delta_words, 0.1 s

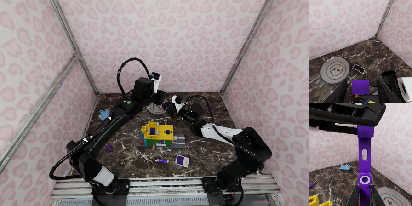R 58 597 508, -85 -6 53, 53 -6 84, 16. L 37 507 512, 58 42 70, 81 -21 -54, 49. Camera 874, 0 75 66, 100 0 0

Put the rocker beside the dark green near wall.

R right 0 tipaway 0 close 16 L right 0 tipaway 0 close 3
